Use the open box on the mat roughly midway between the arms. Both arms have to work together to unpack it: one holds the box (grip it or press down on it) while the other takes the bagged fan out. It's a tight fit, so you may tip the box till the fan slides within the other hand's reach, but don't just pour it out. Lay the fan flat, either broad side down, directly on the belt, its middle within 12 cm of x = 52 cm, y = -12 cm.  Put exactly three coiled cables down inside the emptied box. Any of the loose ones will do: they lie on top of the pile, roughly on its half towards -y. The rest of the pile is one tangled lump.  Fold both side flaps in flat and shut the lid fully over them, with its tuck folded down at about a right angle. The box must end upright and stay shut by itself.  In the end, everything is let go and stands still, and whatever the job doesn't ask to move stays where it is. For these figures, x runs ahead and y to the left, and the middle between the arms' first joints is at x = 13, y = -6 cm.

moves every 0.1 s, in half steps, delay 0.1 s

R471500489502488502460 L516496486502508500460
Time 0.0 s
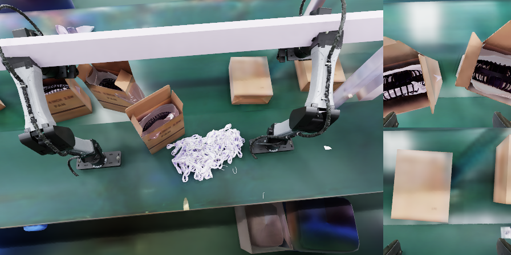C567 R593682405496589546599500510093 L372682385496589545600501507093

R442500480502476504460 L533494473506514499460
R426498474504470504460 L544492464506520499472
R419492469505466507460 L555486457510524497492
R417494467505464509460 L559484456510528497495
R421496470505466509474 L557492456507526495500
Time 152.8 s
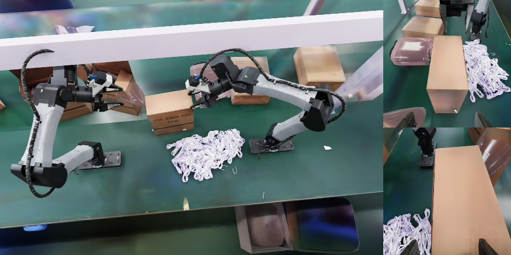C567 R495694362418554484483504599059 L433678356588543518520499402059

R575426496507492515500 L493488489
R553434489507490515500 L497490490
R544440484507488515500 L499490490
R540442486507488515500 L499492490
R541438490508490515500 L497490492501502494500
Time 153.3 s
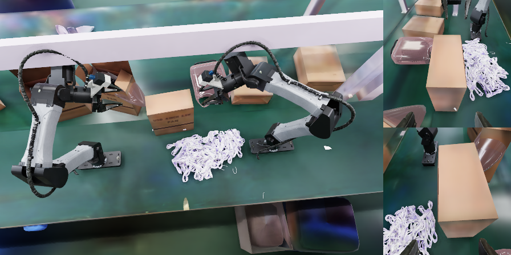C567 R506691363418555483484505598059 L432677355588544518521500402059

R537434488508492517500 L497488492501502494500
R530434485510490517500 L499488492501504494500
R528438485508490517500 L501488492503504494500
R525440489508492517500 L501490492501504494500
R525442489508492517500 L501490494501504494500
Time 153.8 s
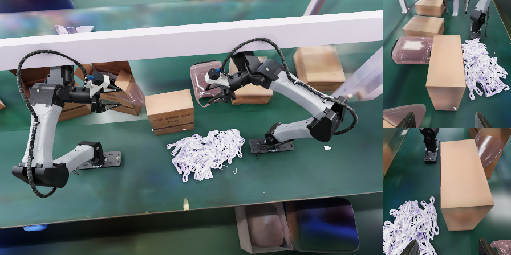C567 R511689364418555483483506598059 L432677355588544519521500402059

R524440486510492517500 L501490494501504494500
R520440486510492517500 L501490494
R513442487510492517500 L501494494
R509446487510492517500 L500496496
R507446489510494517500
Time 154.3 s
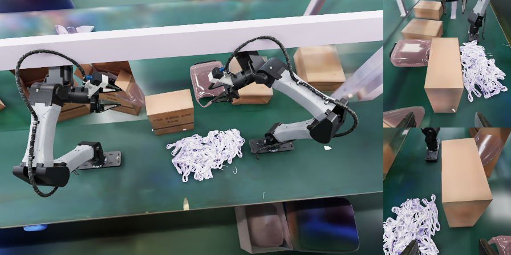C567 R514688364418555482482506598059 L432675354589541517519500402059

R505446488510494519500
R505446488510494519500
R505452490508494517500
R501468494507496511500
R498488500
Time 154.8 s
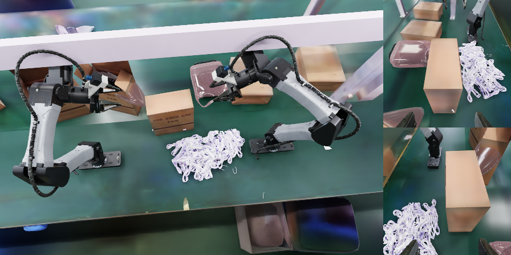C567 R515681362415549482480500598059 L432675354590541517519500402059

hold
R498504502
R498504502
R498504502
R498504502
R498504502
R500504502
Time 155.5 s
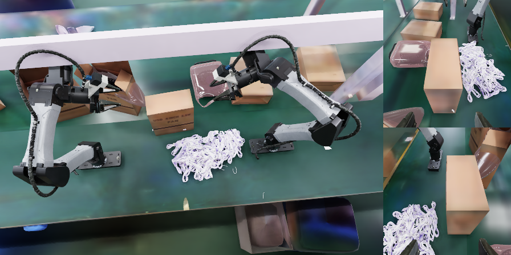C567 R514680362414549482479499598059 L432675354590541517519500402059

R500504502
R500506502
R500506502
R500506502
R500506502
R500506502
R500506502
R500504502
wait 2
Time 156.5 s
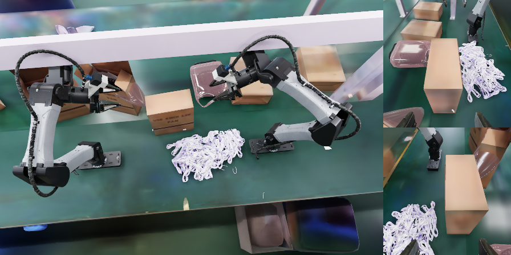C567 R514681363415549483480499598059 L432675354590541517519500402059

hold
hold
hold
hold
hold
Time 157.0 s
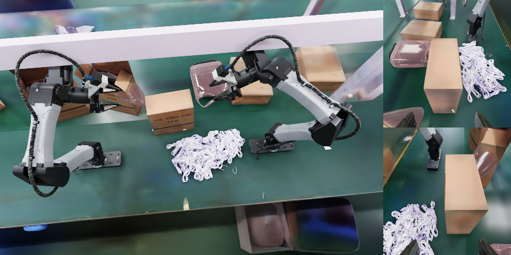C567 R514681363415549483480499598059 L432675354590541517519500402059

done
